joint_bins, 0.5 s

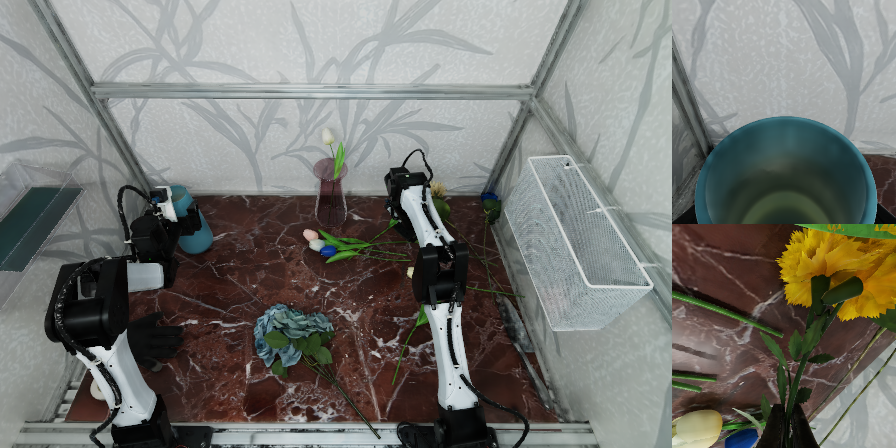R joints 8 151 148 -85 27 -28, 513 -312 71, 8 -45 -89, 57 -71 41, 4. L joints 9 113 56 53 5 1, 545 367 171, 100 4 -8, 4 -100 0, 80. Camera -115 -63 885, 64 0 -77, 0 -100 0

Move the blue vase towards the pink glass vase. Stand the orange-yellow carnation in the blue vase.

128 127 135 122 127 128 0 128 123 130 121 129 128 105
